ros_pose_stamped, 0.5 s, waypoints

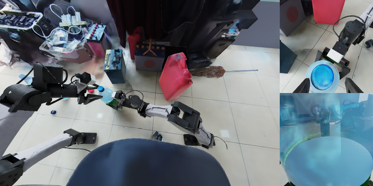R 242 194 156, 23 97 2, 97 -23 -1, 80. L 230 207 299, 24 -74 -62, -93 -36 6, 57. Camera 51 -4 725, 38 1 -92, 1 -100 -1
right_pose: {position: {x: 0.2424, y: 0.1943, z: 0.1559}, orientation: {x: -0.551, y: -0.433, z: -0.556, w: 0.447}}
right_gripper: {position: 0.0801}
left_pose: {position: {x: 0.2301, y: 0.2075, z: 0.2989}, orientation: {x: 0.749, y: -0.500, z: 0.342, w: 0.268}}
left_gripper: {position: 0.0569}

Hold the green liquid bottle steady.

right_pose: {position: {x: 0.2420, y: 0.1947, z: 0.1580}, orientation: {x: -0.548, y: -0.434, z: -0.557, w: 0.449}}
right_gripper: {position: 0.0750}
left_pose: {position: {x: 0.2374, y: 0.2053, z: 0.3086}, orientation: {x: 0.738, y: -0.501, z: 0.370, w: 0.261}}
left_gripper: {position: 0.0560}
